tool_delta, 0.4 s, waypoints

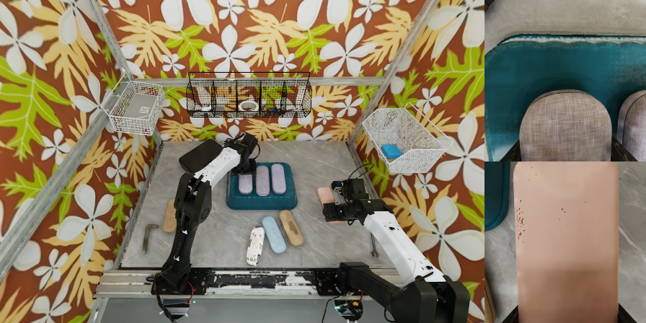R 360 758 353, -2 92 39, 100 0 6, 67. L 8 759 558, 12 95 30, 99 -12 -1, 63. Camera 864, -1 77 64, 100 1 0

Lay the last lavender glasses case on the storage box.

R500500500500500500484 L499499503499499500484
